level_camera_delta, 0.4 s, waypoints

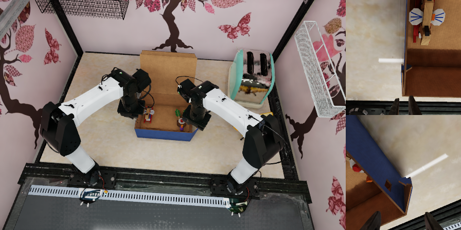R 107 788 401, -1 100 1, 86 1 -51, 51. L -152 771 432, 0 100 0, 100 0 -9, 12. Camera 915, 2 87 50, 100 -2 0

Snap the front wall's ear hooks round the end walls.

R500510500499497500501 L500500500500500500499
